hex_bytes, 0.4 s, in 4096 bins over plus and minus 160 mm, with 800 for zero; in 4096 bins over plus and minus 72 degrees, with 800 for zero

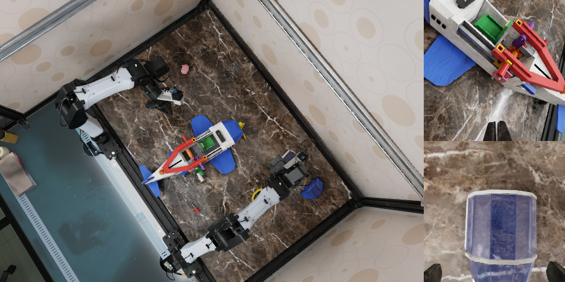R 319 1281 84, 33 87 38, 74 1 -67, 91. L -167 1160 290, 45 68 -58, -38 -44 -81, 2. Camera 1346, 0 99 15, 100 0 0

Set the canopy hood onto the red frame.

8008027F98017FE804001800800800800800800FC1
